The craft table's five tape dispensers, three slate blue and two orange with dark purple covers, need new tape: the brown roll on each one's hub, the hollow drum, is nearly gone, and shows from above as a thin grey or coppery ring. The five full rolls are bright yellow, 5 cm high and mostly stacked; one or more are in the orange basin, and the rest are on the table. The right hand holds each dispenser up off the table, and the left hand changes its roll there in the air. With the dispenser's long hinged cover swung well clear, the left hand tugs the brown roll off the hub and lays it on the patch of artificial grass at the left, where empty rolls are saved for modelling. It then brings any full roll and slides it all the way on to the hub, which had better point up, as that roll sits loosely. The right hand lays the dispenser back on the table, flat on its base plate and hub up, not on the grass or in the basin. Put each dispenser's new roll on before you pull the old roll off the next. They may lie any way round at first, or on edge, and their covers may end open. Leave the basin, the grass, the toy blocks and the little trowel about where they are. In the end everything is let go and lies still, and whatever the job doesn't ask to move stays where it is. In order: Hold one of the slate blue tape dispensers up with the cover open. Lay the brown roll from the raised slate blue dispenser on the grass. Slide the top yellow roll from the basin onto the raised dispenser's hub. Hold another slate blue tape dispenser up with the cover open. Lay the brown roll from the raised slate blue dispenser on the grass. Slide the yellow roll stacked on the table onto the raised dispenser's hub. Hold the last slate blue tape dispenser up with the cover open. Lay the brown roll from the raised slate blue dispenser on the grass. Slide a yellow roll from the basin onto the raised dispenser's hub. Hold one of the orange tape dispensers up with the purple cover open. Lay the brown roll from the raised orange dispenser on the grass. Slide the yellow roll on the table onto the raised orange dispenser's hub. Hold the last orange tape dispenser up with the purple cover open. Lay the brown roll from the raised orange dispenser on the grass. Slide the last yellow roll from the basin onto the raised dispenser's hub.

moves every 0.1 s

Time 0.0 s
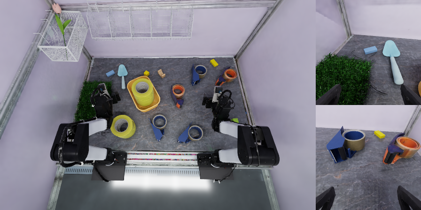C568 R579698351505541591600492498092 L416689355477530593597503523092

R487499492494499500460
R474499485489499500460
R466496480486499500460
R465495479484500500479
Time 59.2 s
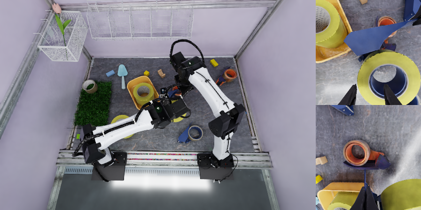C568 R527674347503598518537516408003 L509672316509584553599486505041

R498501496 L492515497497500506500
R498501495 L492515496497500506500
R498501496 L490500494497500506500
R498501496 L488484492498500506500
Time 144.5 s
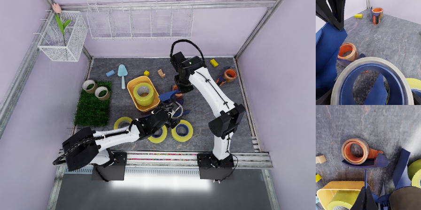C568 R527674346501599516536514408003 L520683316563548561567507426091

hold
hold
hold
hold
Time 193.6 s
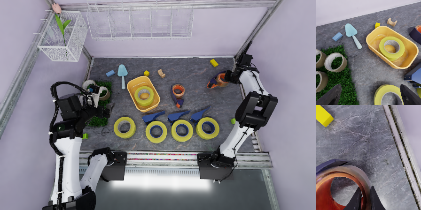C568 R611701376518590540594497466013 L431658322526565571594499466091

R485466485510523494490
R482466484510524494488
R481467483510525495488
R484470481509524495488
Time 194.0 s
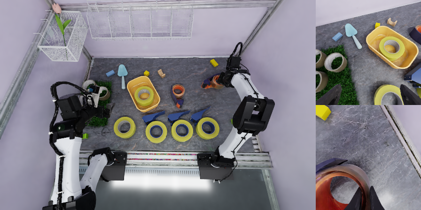C568 R601698370529589536586492449013 L431658322526565571594499466091

R482472477508525495490
R482474473506526495490
R483475473506525495490
R482476471505525495490
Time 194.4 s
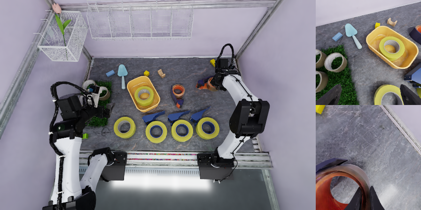C568 R592696363538588529575490434013 L431658322526565571594499466091

R482477468505526495490
R485477469505525495490
R486487469507524496490
R487496470510523496490
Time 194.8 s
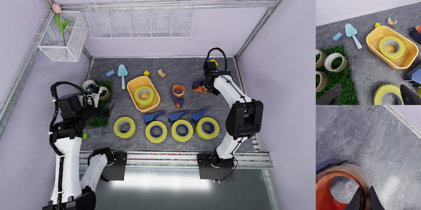C568 R583697354544587521561488422012 L431658322526565571594499466091

R495495478510519496490
R502504488512513497490
R507511499516509498490
R509508503515506497490
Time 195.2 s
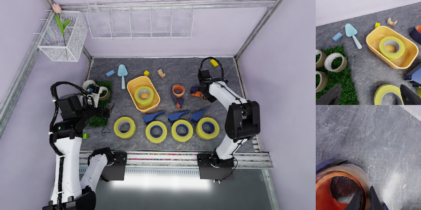C568 R581705347547587517552489416013 L431658322526565571594499466091

R507502510514505497490
R506495516514503497490
R507500512511503497490
R507504508508503496490
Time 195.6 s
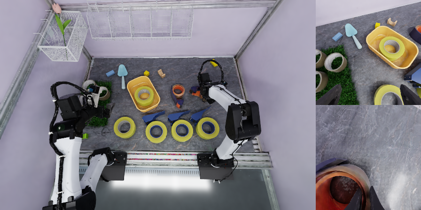C568 R581708348546586523551496414012 L431658322526565571594499466091

R507502506506503496490
R507502506505503496490
R507502505505503497490
R506502504504503497490
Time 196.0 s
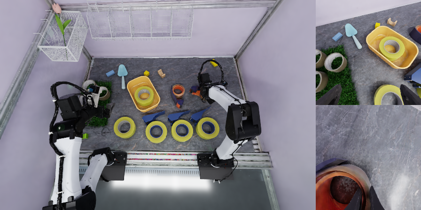C568 R581708349547585525551497414012 L431658322526565571594499466091

R506502503504502497490
R506502503503502497490
R506502503503502497520
R506502503503502497520
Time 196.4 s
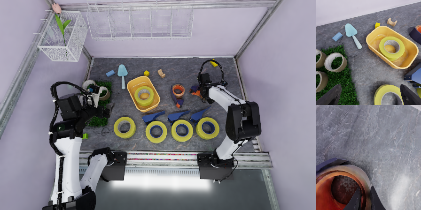C568 R581708350547584526551498414022 L431658322526565571594499466091

R506502502503502497517
R506500501502502497500
R505497501501502497500
R504497500
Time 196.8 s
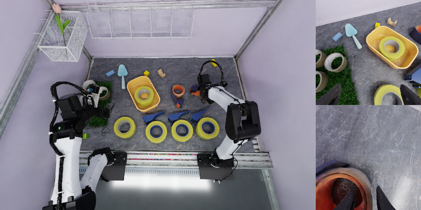C568 R582709350549583527550499413031 L431658322526565571594499466091

R498482497
R492466495
R488446493
R485431493
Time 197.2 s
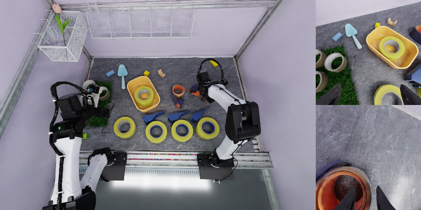C568 R581702350550583526549497413031 L431658322526565571594499466091

R489443492
R496463490
R500485488497500500500
R499493490497500500500
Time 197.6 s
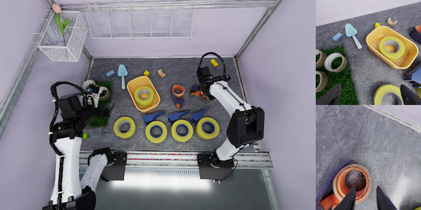C568 R579692349551582527549498413031 L431658322526565571594499466091

R498492494
R498492496
R498492498
R497491500
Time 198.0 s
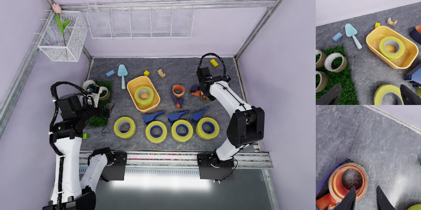C568 R579692348551582524548496413031 L431658322526565571594499466091

R497492501
R498494502
R499498501
hold
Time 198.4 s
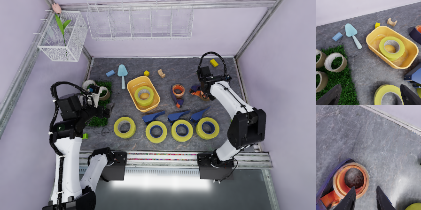C568 R579690348550582526549498413031 L431658322526565571594499466091

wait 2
R500502503500491501493
R501502506500483501493
R501503508500476501495
R500505510499472501500
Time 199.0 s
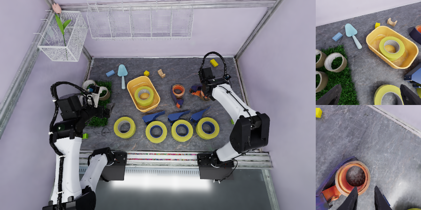C568 R578689348546582534561499421025 L431658322526565571594499466091

R501506513499470500500
R500507514499469500500
R498507514500468500500
R497505515500467501500
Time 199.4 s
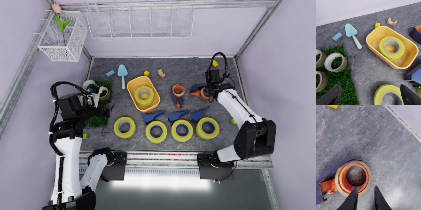C568 R580690350535583542579497439025 L431658322526565571594499466091

R497505515501467501500
R496504516501467501500
R495505515502466501500
R494504515502466501500
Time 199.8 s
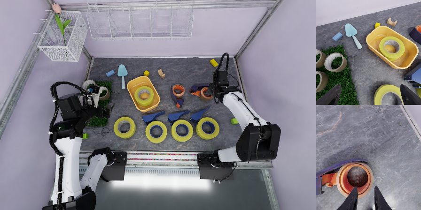C568 R580691352522584549593497464025 L431658322526565571594499466091

R494504514502465502500
R494503514502465502500
R494503513503465502500
R493503513503465501500
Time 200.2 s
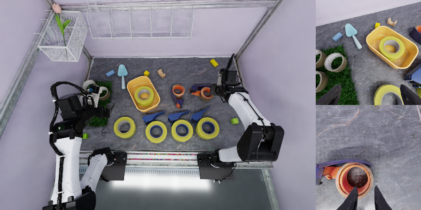C568 R582691354506585553600498491025 L431658322526565571594499466091

R492503514503465502500
R492504515503465502500
R492504515502465502500
R492506512501465502500
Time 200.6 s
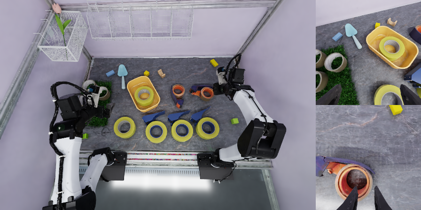C568 R582690357491584553598498520025 L431658322526565571594499466091

R491507510501465502500
R491508508500465503500
R492508506500465503500
R492508505499465504500
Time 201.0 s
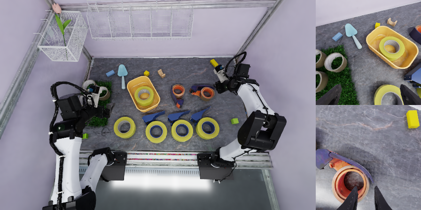C568 R583690361477584548588498547025 L431658322526565571594499466091

R492509503499465504500
R491510501499465505500
R491511499498466505500
R491511498498466506500
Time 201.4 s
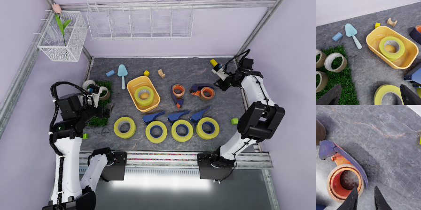C568 R584691364464585539570497571025 L431658322526565571594499466091

R492510497498466506500
R492510496497466507500
R492510494497467507500
R492511493496467507500
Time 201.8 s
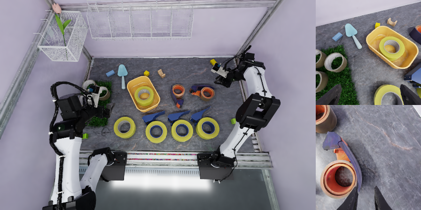C568 R585691367456585527546496589025 L431658322526565571594499466091

R491511489496476508500
R491510487495485508500
R492510484495492509500
R494508490496496508500
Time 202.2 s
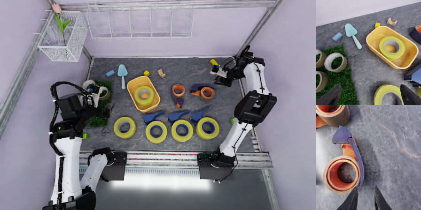C568 R584691366452586518531497595025 L431658322526565571594499466091

R495508494497498508500
R495508496497499508500
R496508497498499507500
R496507498498499505500
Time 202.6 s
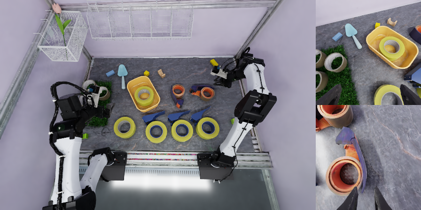C568 R583693365448584516530500595025 L431658322526565571594499466091

R497503499499500503500
R497501499
hold
hold
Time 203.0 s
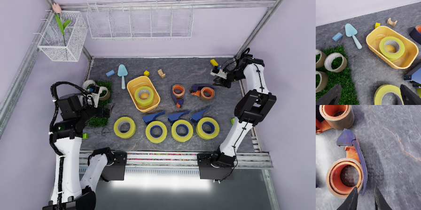C568 R583693365446582516530501595025 L431658322526565571594499466091

hold
hold
hold
hold
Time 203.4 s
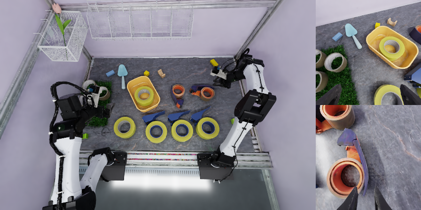C568 R582694364445582515530502595025 L431658322526565571594499466091

hold
hold
R505503499
R509507498501502498500
R508514498
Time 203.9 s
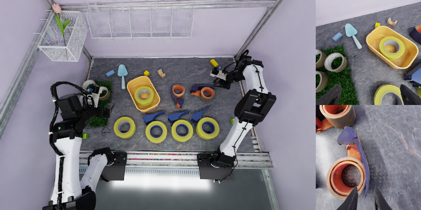C568 R582696363445582514530504595025 L431658322526565571594499466091

R508517500
R507514504503501498500
R506511506504500497500
R506505506504500498500
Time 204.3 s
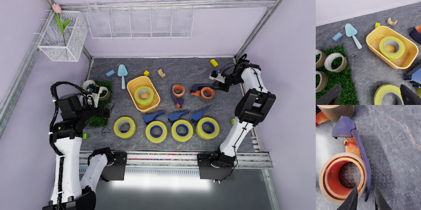C568 R583702362445582514531504595025 L431658322526565571594499466091

R505503504503500498500
R505501503
R504500502
R502501509
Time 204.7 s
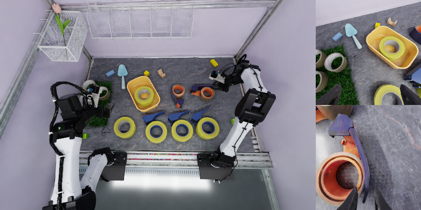C568 R583702363446582515531503595025 L431658322526565571594499466091

R499502515
R499502515
R499506515
R499509512
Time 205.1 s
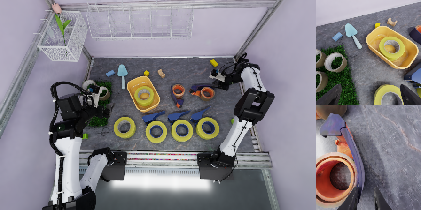C568 R584703366446582517532501595025 L431658322526565571594499466091

R498509513
R497510511
R496509509
R497509508
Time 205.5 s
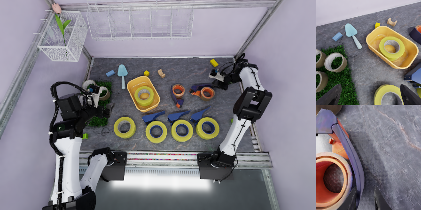C568 R584706368446582516532502595025 L431658322526565571594499466091

R497509508
R498511508
R497509507
R497507506
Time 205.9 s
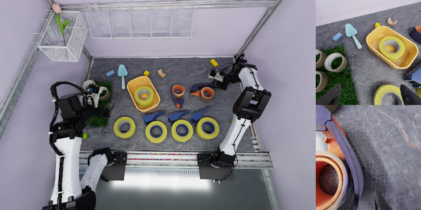C568 R585708369446583517532502595025 L431658322526565571594499466091

R497505505
R497505504
R497505503
R497504503
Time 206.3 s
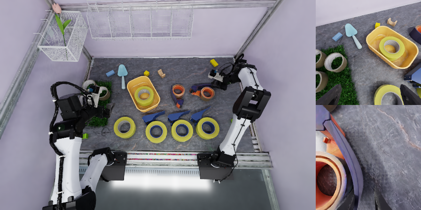C568 R584709369446583517532502595025 L431658322526565571594499466091

R497503503
R499501503
R501499503
R502499502
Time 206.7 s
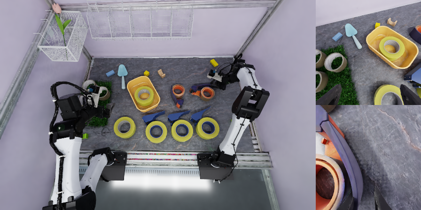C568 R583709370446583516531501595025 L431658322526565571594499466091

hold
hold
hold
R500500500500499500475
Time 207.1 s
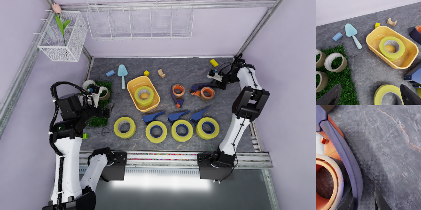C568 R584709370447583517531501595017 L431658322526565571594499466091

R500500500500499500475
R500500499500500500491
hold
hold
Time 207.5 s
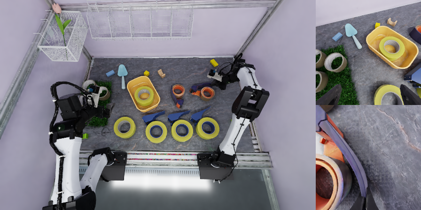C568 R584709371447583517531501595003 L431658322526565571594499466091

hold
R500485498
R499470498
R499456498
R498458499
R489457493
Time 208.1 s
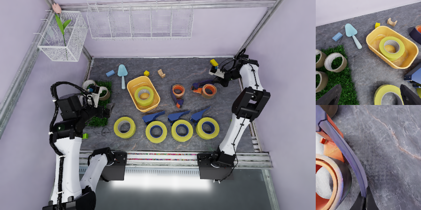C568 R585702372449584518532499595003 L431658322526565571594499466091

R481457487499500501497
R475449485
R479450490
R475448488504503500497
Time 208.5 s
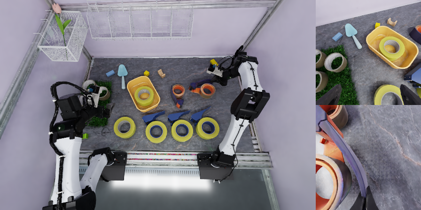C568 R579695369449585515530502595003 L431658322526565571594499466091

R472451487504504500497
R467452484504505499497
R472460490505504500497
R472464491505504500497 L515504499501503499500
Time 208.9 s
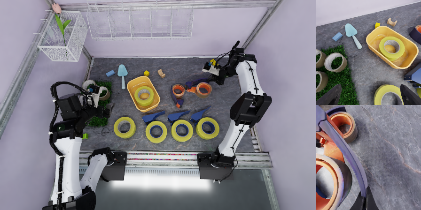C568 R570685365451586516531500595003 L431658322527565571594499466091

R472468490505505500497 L529507498502506498500
R468468488505505499497 L540511497503508497500
R472468491506504499497 L528509500503504498500
R470466492507505500497 L526508503504503498500
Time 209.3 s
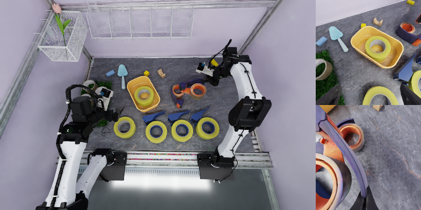C568 R560681361454587517533499594003 L443662319537563568589497455091

R469469491507506499497 L528508504505503497500
R465472487506506499497 L536510503505505497500
R471473491507505500497 L526506503504503497500
R470474492508505500497 L526503505505502497500
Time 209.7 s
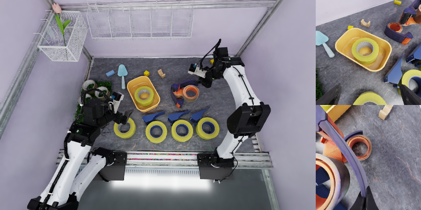C568 R550677357457588519534496594003 L455665317545561566584496446091

R470476493508506500497 L529504506506502496500
R464478491508507499497 L538509504506505496500
R470478494508505500497 L527507505505502497500
R469480494509506501497 L527504508506501497500
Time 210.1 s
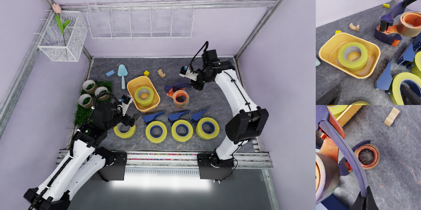C568 R539676352461589521536494593003 L466668315552557563579495439091

R470482494509507501497 L531504508506502496500
R467485493509507500497 L537507505506505496500
R470482496509506501497 L529506505505503496500
R474483499510505502497 L524502507506501496500
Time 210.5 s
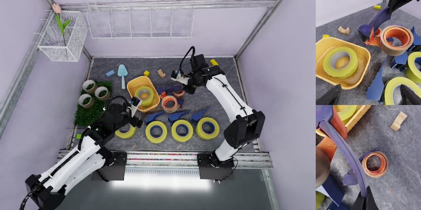C568 R529677348465591523537491592003 L476671314558555560574495433091

R481485501510506503497 L521500507506501496500
R483486502509506503497 L521501506505501497500
R482485502509505504497 L517502506504501497500
R483483504509504504497 L514502505504500497500
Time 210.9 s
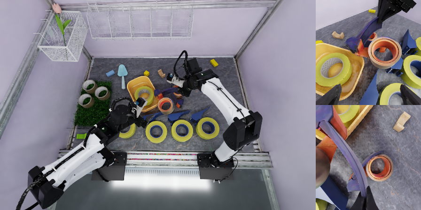C568 R524680346468591525540489591003 L483672315562551559571495430091

R486483505509504505497 L511502505503500498500
R488481505509503505497 L510502504503500498500
R489481505509503505497 L509502504503500498500
R488480504509502505497 L509502503503500498500
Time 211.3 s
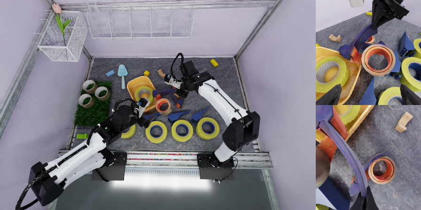C568 R522682345469591526541488590003 L486672315564549559569495428091

R487480504509502505497 L509504502
R489479505509502505497 L507504503
R492478506509502505497 L503503503
R494478507508502506497 L500502504
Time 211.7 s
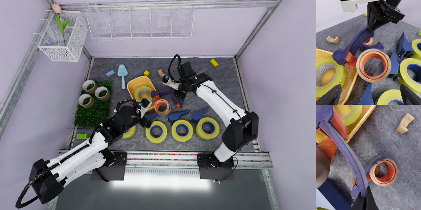C568 R520682345470591527542487590003 L488673314565548558568496427091

R495478507508502506497 L499502503
R495477506508501506497 L499503503
R495477506508501506497 L499503502
R495479506507501505497 L500503502
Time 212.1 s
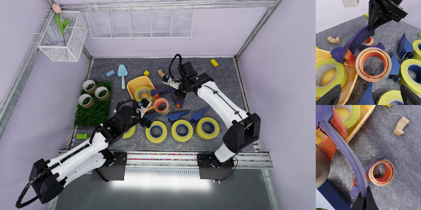C568 R520679346468590531543484589003 L488673315565547559569496428091

R496486505505500504497 L500502501
R497495503
R498500501
R498501500
